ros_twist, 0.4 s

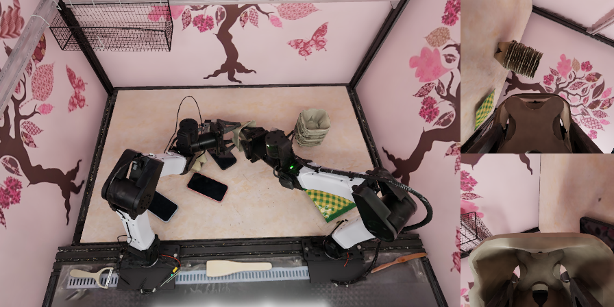R 359 -24 176, 77 55 -32, -37 -2 -93, 54. L 370 0 171, 31 -94 -12, 37 1 93, 64. Camera -126 47 917, 49 -2 -87, -4 -100 0

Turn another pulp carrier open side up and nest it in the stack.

right_twist: {linear: {x: -0.005, y: -0.008, z: 0.007}, angular: {x: -0.02, y: 0.01, z: 0.01}}
right_gripper: {position: 0.062}
left_twist: {linear: {x: 0.001, y: 0.018, z: 0.002}, angular: {x: 0.00, y: 0.00, z: 0.00}}
left_gripper: {position: 0.093}
